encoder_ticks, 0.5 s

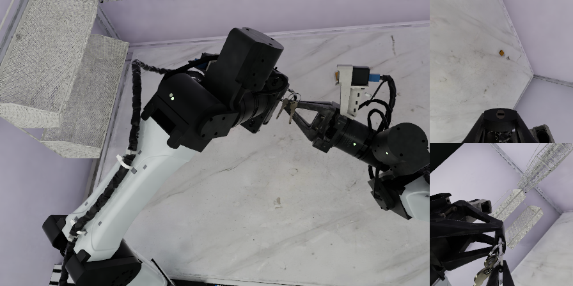R joints 33 92 43 68 -31 58, 324 13 306, 39 88 27, 69 -8 -72, 4. L joints -42 97 115 -66 -12 -90, 343 42 332, 62 -29 -73, 56 -50 66, 32. Camera 1 2 848, 41 23 -88, 10 -97 -21
2423,3093,2542,2821,1691,2713,4,1569,3149,3361,1297,1909,1022,32

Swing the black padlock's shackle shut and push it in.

2423,3096,2540,2827,1692,2700,0,1566,3158,3362,1292,1936,1021,0
